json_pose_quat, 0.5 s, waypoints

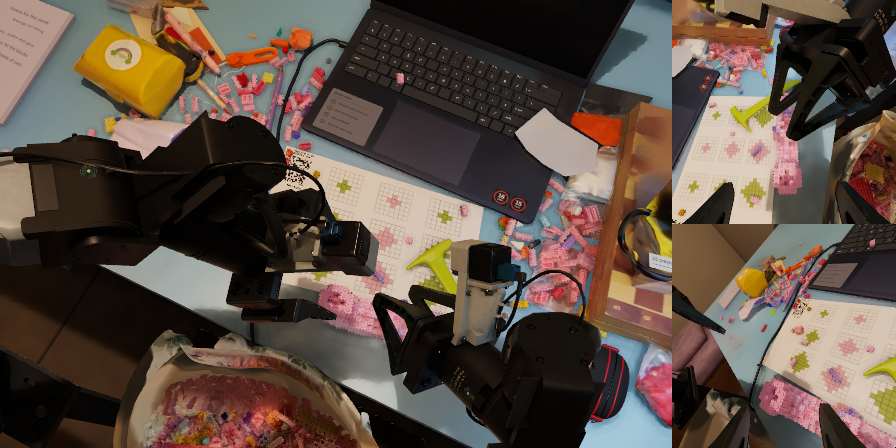R 262 -97 129, 41 82 -41, 62 -58 -53, 49. L 241 -27 173, 22 -68 -70, -96 -26 -5, 74. Camera 87 -107 736, 34 16 -93, 43 -90 0
{"right": {"position": [0.262, -0.097, 0.129], "rotation": [0.414, -0.814, -0.199, -0.355], "gripper": 0.049}, "left": {"position": [0.241, -0.027, 0.173], "rotation": [0.216, 0.726, -0.568, 0.322], "gripper": 0.074}}

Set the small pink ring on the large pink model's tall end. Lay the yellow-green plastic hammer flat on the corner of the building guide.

{"right": {"position": [0.261, -0.097, 0.132], "rotation": [0.416, -0.811, -0.200, -0.359], "gripper": 0.051}, "left": {"position": [0.241, -0.026, 0.178], "rotation": [0.216, 0.724, -0.567, 0.328]}}
